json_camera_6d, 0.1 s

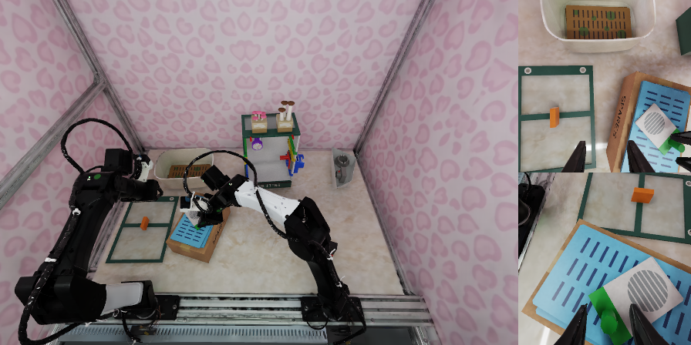R -210 169 824, -64 58 50, -18 -75 64, 40. L -359 72 789, 11 19 98, 99 -6 -10, 39. Camera 880, 0 -64 -77
{"right": {"position": [-0.210, 0.169, 0.824], "rotation": [-0.744, -0.322, -0.585, -0.177, -0.749, 0.638], "gripper": 0.040}, "left": {"position": [-0.359, 0.072, 0.789], "rotation": [-0.039, -0.980, 0.195, 0.993, -0.060, -0.103], "gripper": 0.039}}

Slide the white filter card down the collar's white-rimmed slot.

{"right": {"position": [-0.208, 0.173, 0.828], "rotation": [-0.758, -0.315, -0.571, -0.169, -0.751, 0.638], "gripper": 0.040}, "left": {"position": [-0.359, 0.072, 0.789], "rotation": [-0.037, -0.980, 0.195, 0.993, -0.058, -0.104], "gripper": 0.040}}
